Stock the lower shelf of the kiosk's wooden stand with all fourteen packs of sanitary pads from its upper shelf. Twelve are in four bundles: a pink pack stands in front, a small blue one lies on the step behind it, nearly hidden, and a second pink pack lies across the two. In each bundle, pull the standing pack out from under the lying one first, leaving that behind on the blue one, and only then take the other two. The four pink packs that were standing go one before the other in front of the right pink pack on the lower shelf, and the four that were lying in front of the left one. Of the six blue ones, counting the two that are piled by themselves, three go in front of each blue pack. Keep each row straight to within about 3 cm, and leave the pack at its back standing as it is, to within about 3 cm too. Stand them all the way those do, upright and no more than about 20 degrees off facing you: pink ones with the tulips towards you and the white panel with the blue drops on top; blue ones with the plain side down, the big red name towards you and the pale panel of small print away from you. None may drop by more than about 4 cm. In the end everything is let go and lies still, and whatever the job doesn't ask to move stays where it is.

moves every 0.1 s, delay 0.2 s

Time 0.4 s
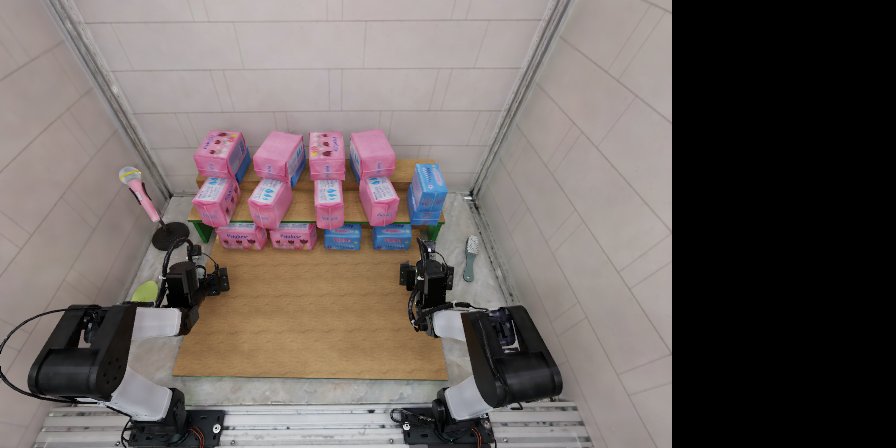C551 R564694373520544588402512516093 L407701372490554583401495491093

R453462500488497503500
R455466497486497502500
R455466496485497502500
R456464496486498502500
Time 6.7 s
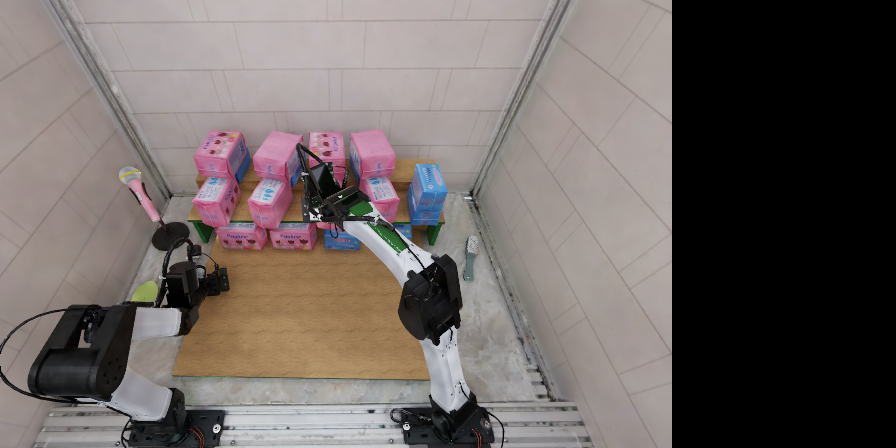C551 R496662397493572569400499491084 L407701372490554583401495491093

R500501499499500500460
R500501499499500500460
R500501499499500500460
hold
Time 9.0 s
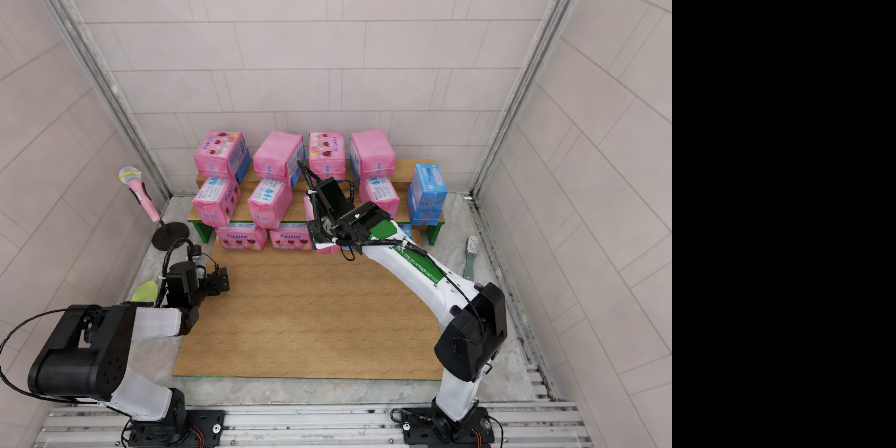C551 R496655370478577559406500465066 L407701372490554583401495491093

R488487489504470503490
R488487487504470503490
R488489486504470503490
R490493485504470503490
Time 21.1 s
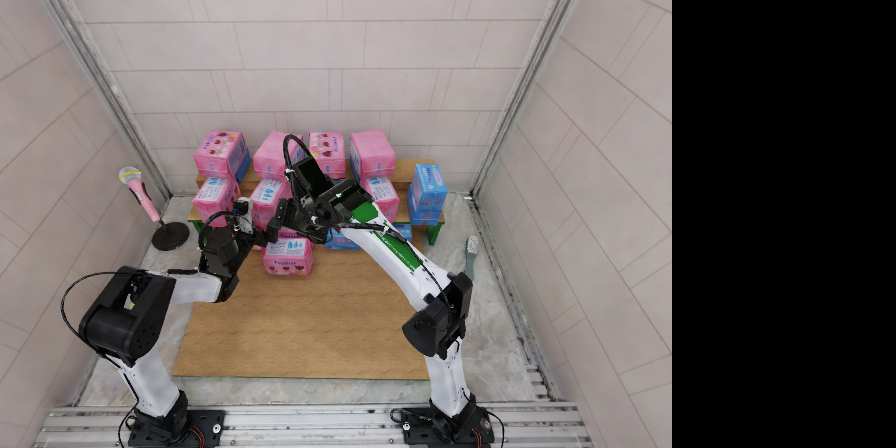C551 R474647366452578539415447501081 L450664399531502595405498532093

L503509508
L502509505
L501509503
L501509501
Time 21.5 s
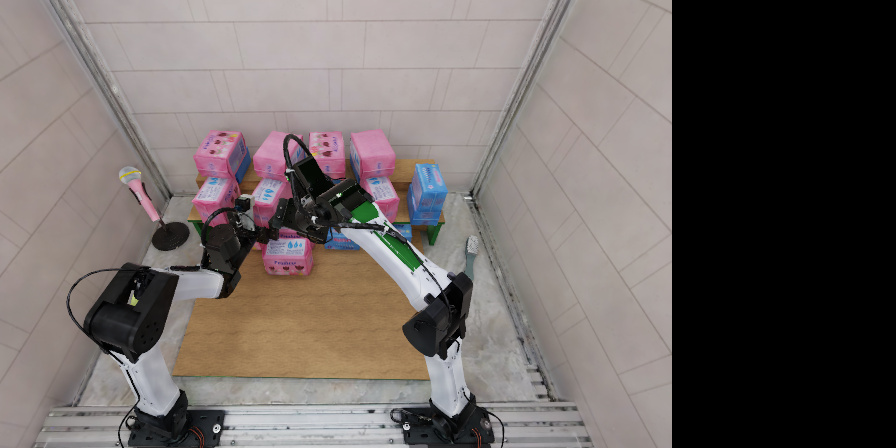C551 R474647366452578539415447501081 L451664402531502595405498532093

L501508501
L501508501
L501508501
L501507501
L501504500
hold
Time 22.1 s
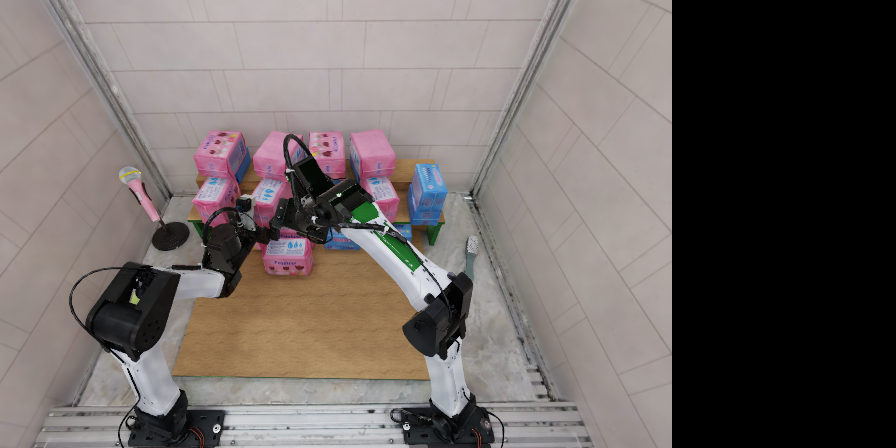C551 R474647366452578539415447501081 L451666402531504595405498532093

hold
hold
hold
hold
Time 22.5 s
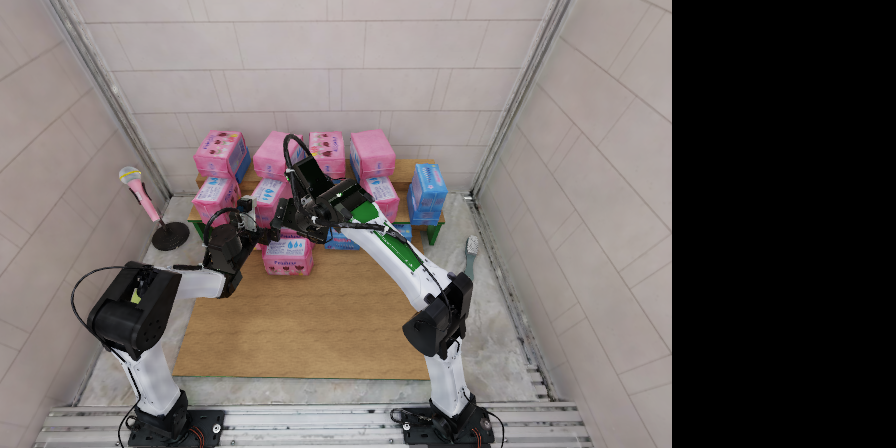C551 R474647366452578539415447501081 L451666402532504595405498532093

R500500500499500499513 L500500500501499500460
R500500500499500499513 L500500500501499500460
R500500500500500500507 L500500500501499500460
R499501502 L499500500501500500460
R499502502 L499500500501500500460
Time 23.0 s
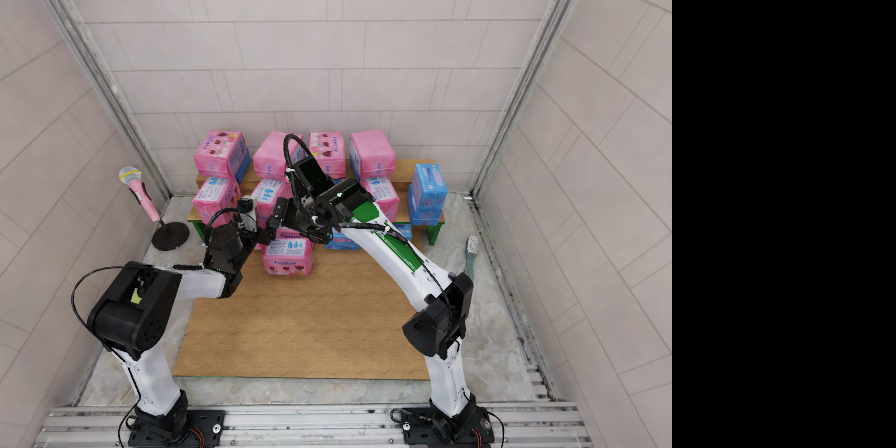C551 R474646366452579539415447501092 L451666402531504595405498531067

R499502502 L500500500501500500460
R499502502
R499502502
R499502502 L499500499
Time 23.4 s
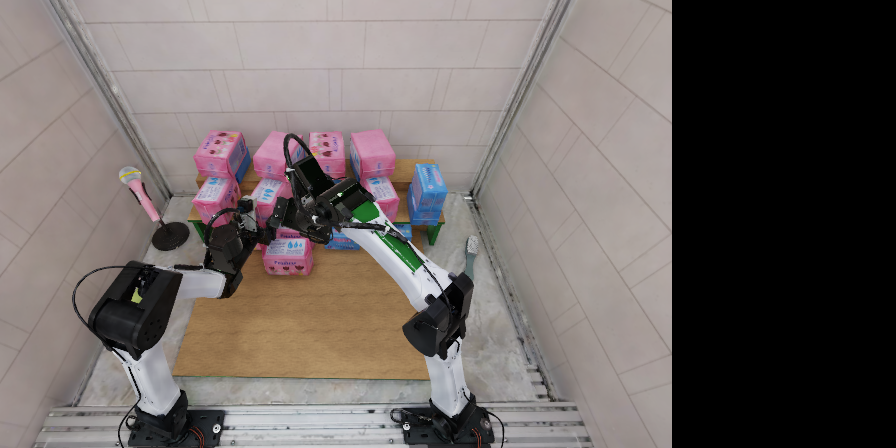C551 R474646366452579539415447501092 L451666402531504595405498531066

R499502502 L499500498
R499503501 L496500490
R500503501 L494500483
R500503500 L490500471
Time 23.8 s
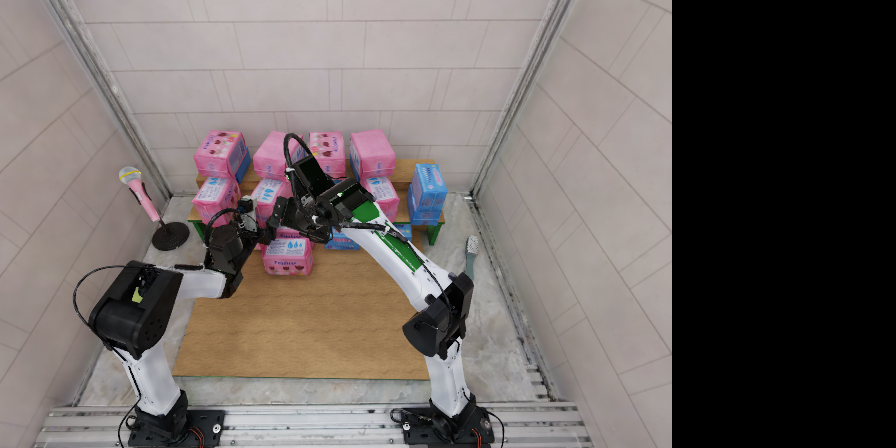C551 R474646366451578539415447500092 L451666402531503595405498531066

L488500462
L487498459
L487495460
L488485465
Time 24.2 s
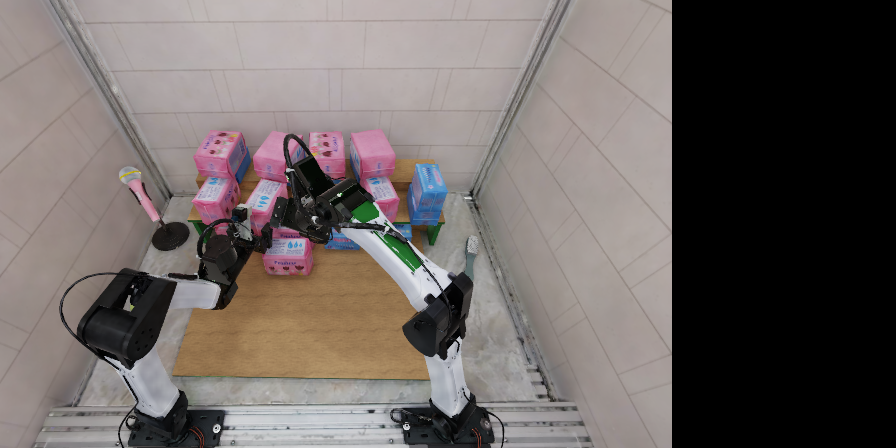C551 R474646366452578539415447501092 L449666394531502595405497531066

L489474468500499500490
L489464470502497501490
L488457470504495501490
L489462473504494502490
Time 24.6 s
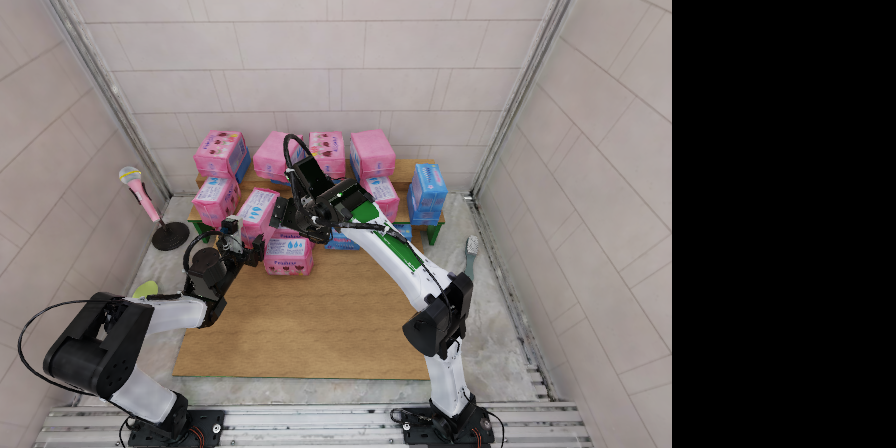C551 R474646366452578539415447501092 L445664383531505595405497531066

L488471472502492504490
L486479470500490506490
L487490470497487508490
L488497473497484510490
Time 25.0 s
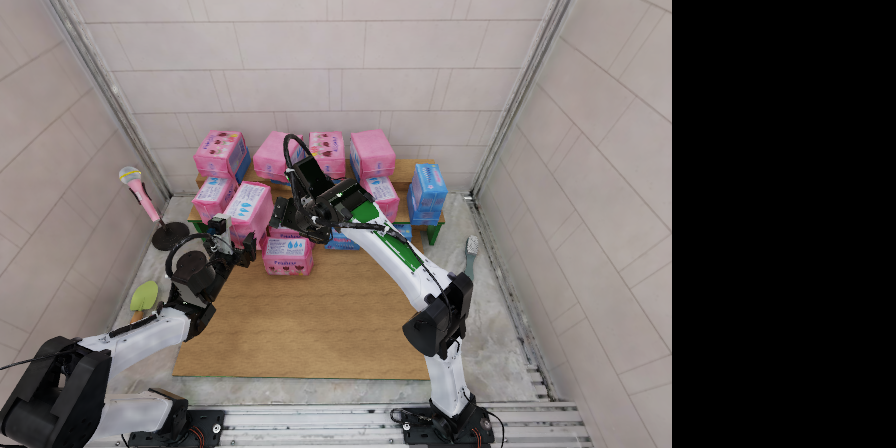C551 R474646366452578539415447501092 L443652375526501597404494526066

L490507470495482514490
L490515466494479517490
L488517460494478518490
L484513458495477518490
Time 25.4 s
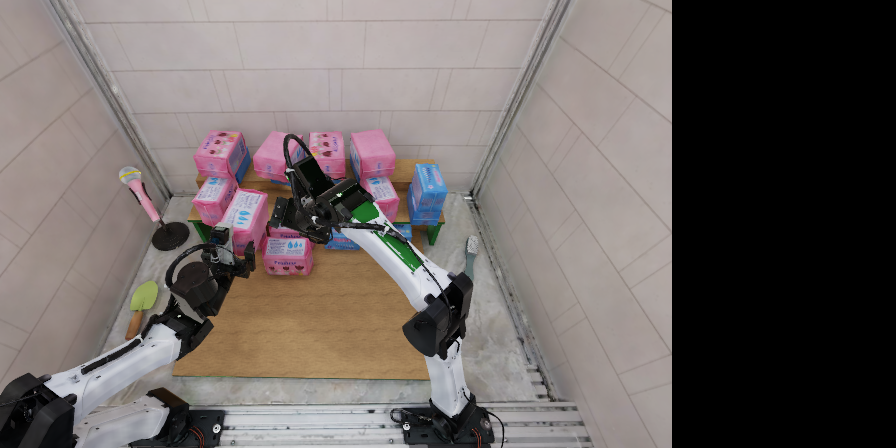C551 R474646366452578539415447501092 L444651365516506599402485516066

L480509468496480514490
L482511471495480515490
L487515472494480517490
L497515472496482518490
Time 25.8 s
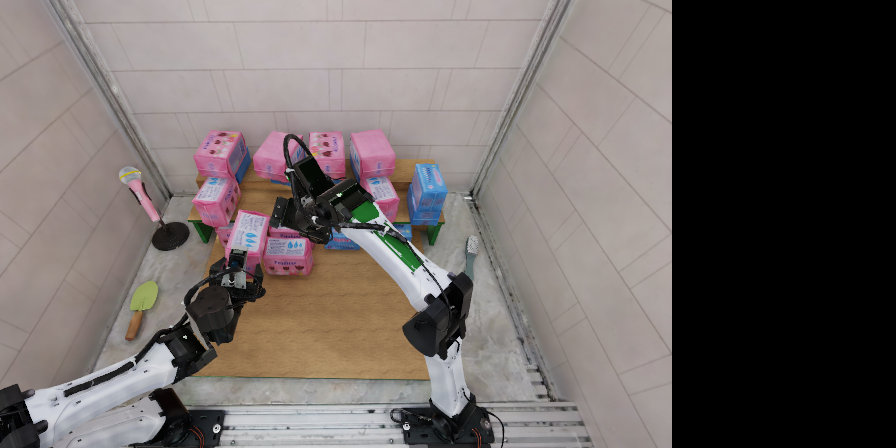C551 R474646366452578539415447501092 L446656353501513599405469505066

L501511475499484518490
L503500485503487513490
L506491492506491508490
L514483507507496502490
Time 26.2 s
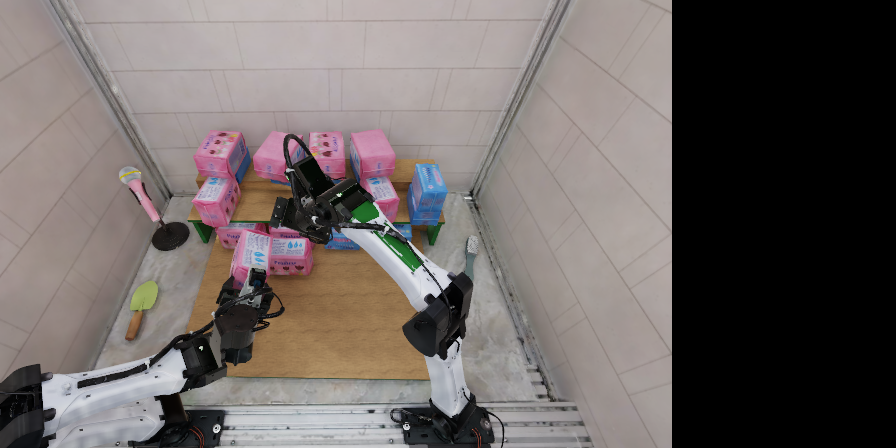C551 R474646366452578539415447501092 L449664345489518598413450499066

L522479518507500499490
L519478518507501496490
L519479520506503495490
L517481520505504495490
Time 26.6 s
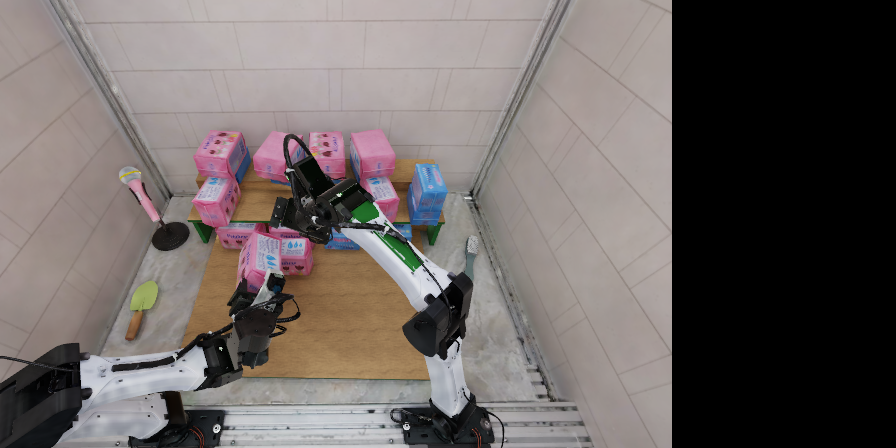C551 R474646366452578539415447501092 L455665346486514598419442497066

L518483521504504495490
L517484518503505496490
R500501500 L514485515503504496490
R499501501 L511486514503504496490
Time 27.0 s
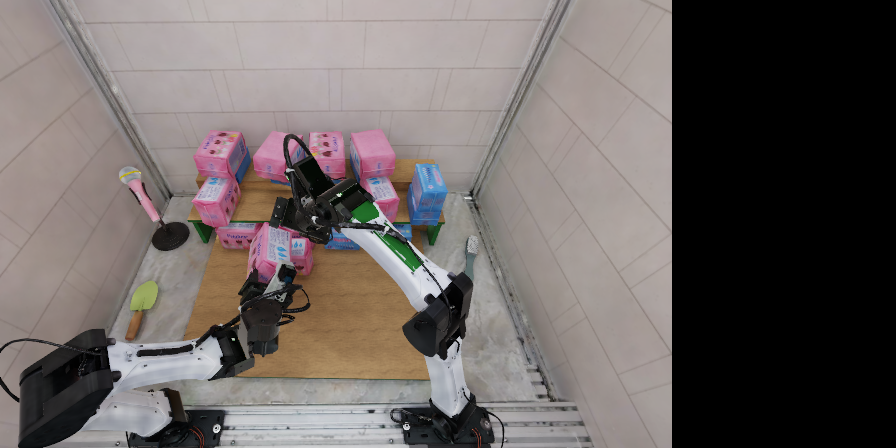C551 R474646366452578539415447501092 L460664352489513599419441498066

L509487512503503496490
L508487511503502496490
R498501501 L507486510503502495490
R497503502 L506486509503501495490
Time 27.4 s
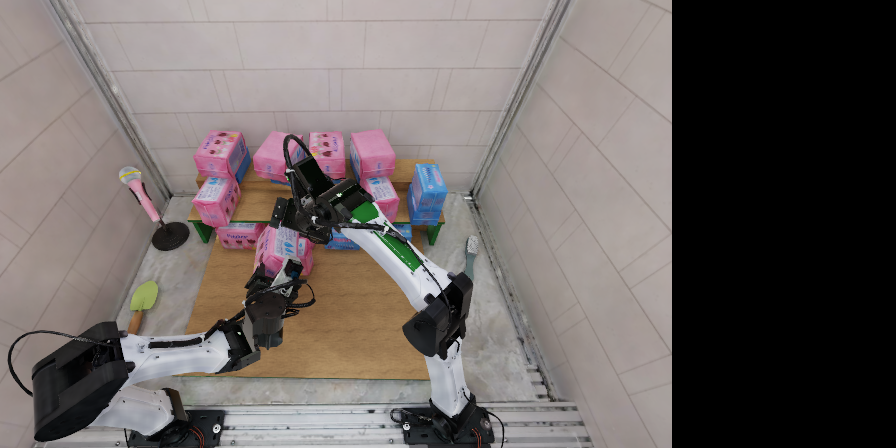C551 R474647366452578539415447501092 L464664355492513599420441501066

R495505503 L504486508503501495490
R495506503 L503486506503501495490
R496506502 L502486505503501495490
R497506502 L501486504503500495490
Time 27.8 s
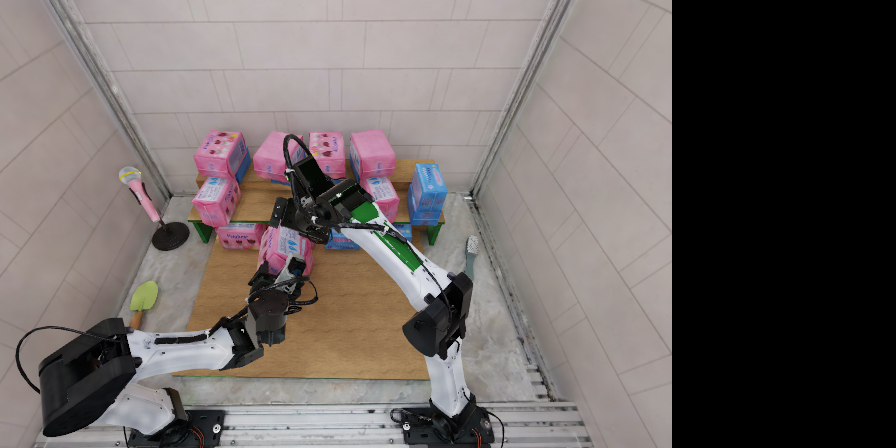C551 R473647366451578539415447500092 L465664357494513599420441503066

R498504501 L501486504503500495490
R498504501 L500486504503500496490
R498504501 L500486504503500495490
R498504501 L500487503503499496490
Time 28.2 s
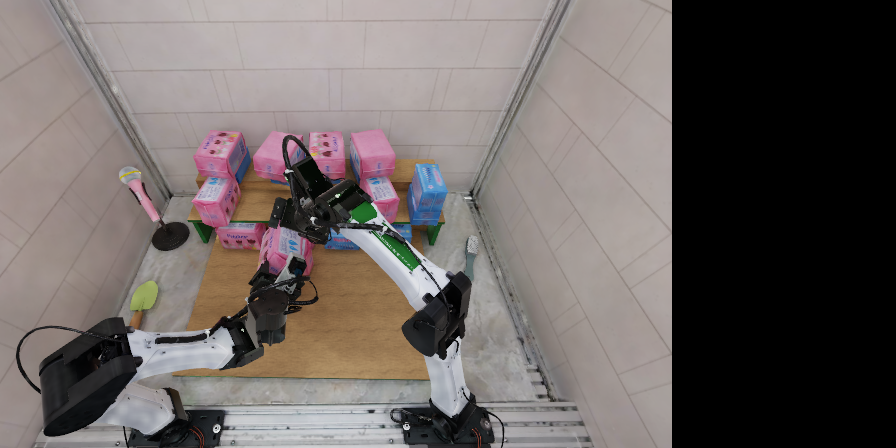C551 R473647366451578539415447500092 L466664357494513599419441503066

R499502501 L500490501502500497490
L500493500
L499496500
L499496499
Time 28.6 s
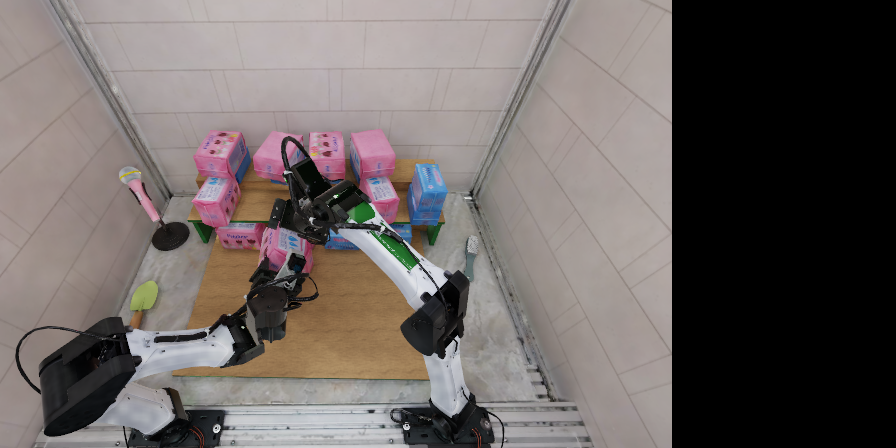C551 R473648367452578539415447500092 L466662358494511599418443502066

L499496500
L499498500
hold
hold
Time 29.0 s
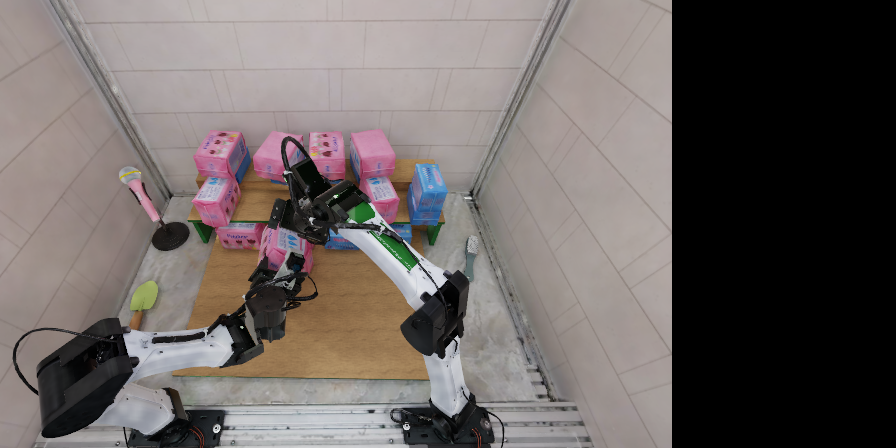C551 R473648367452578539415447500092 L466661358494511599417444501066

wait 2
R498502501
R496505503
R492512506
R489518509
R488521509
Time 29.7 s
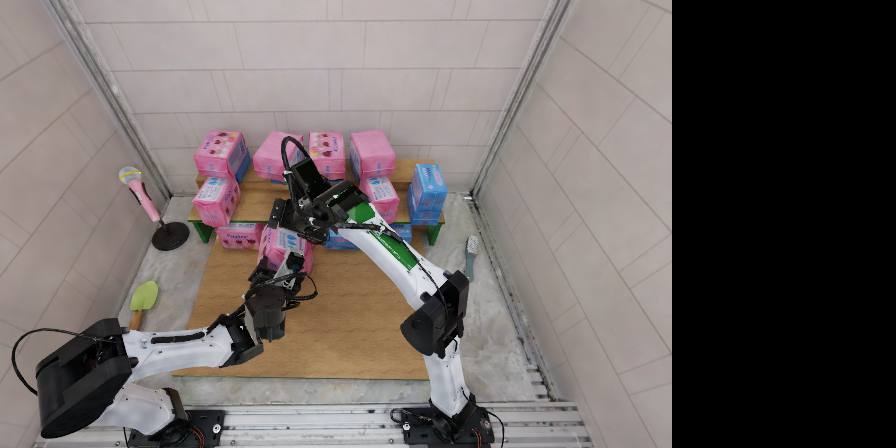C551 R472648367451578539415447500092 L466661358494511599417444501066

R489520508
R491516507
R493511506
R494509505
